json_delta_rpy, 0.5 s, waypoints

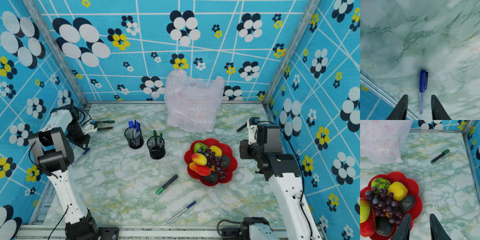R 287 -302 241, 70 1 -72, 1 -100 0, 25. L 396 464 44, -9 7 -99, -46 -89 -2, 29. Camera -112 -46 885, 63 1 -77, 1 -100 -1

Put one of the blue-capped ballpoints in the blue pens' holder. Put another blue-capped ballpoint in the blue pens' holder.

{"right": {"position": {"x": -0.1, "y": 0.1, "z": -0.2}}, "left": {"position": {"x": -4.4, "y": -1.6, "z": -35.5}, "rotation": {"roll": -0.7, "pitch": 1.2, "yaw": -1.0}}}
